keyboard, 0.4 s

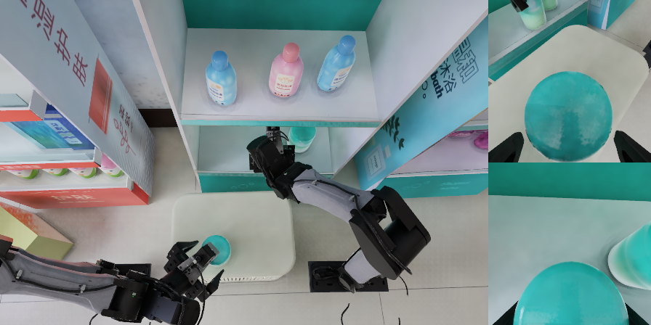R 98 885 362, -2 72 69, 100 -2 4, 77. L -68 849 54, 56 63 54, 68 2 -73, 91. Camera 955, 3 94 34, 100 -3 0

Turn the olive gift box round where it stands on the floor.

R> w1 x19 L> a27 r40 s7 k2 q9 j1
